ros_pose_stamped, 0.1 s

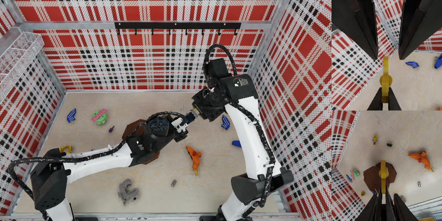R 322 -190 337, 42 22 -88, -65 -60 -47, 25. L 325 -151 290, 73 -67 -14, -64 -61 -46, 8. Camera -124 -61 876, 64 -1 -77, -1 -100 1
right_pose: {position: {x: 0.3222, y: -0.1897, z: 0.3366}, orientation: {x: -0.881, y: 0.404, z: -0.151, w: 0.196}}
right_gripper: {position: 0.0251}
left_pose: {position: {x: 0.3249, y: -0.1510, z: 0.2903}, orientation: {x: 0.618, y: -0.434, z: 0.651, w: 0.083}}
left_gripper: {position: 0.0079}

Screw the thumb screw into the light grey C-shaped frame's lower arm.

right_pose: {position: {x: 0.3235, y: -0.1888, z: 0.3324}, orientation: {x: -0.883, y: 0.402, z: -0.145, w: 0.194}}
right_gripper: {position: 0.0245}
left_pose: {position: {x: 0.3249, y: -0.1510, z: 0.2903}, orientation: {x: 0.617, y: -0.434, z: 0.651, w: 0.083}}
left_gripper: {position: 0.0000}
